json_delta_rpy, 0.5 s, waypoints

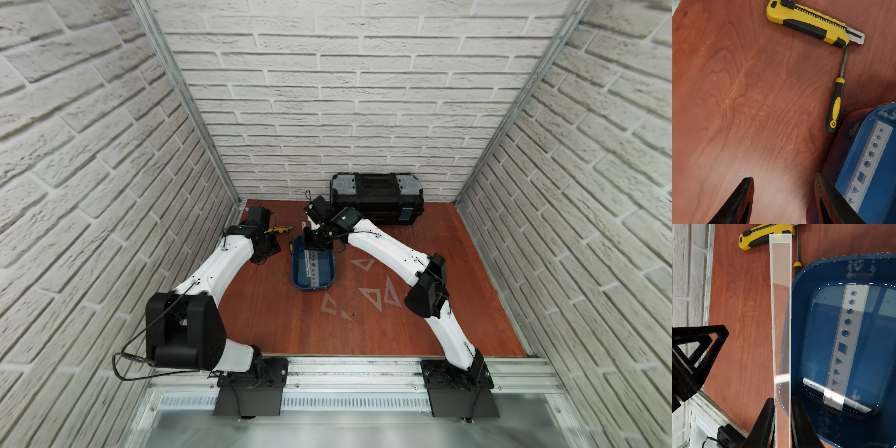R 351 161 181, 20 53 -82, 21 -84 -50, 9. L 353 311 137, 38 12 -92, 49 -87 9, 47. Camera -48 65 799, 63 0 -78, 0 -100 1

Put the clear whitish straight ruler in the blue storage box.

{"right": {"position": {"x": 13.5, "y": 11.5, "z": -31.1}, "rotation": {"roll": 1.5, "pitch": 1.4, "yaw": -3.9}, "grip": 0.04}, "left": {"position": {"x": 0.1, "y": -0.1, "z": 0.3}, "grip": 0.53}}
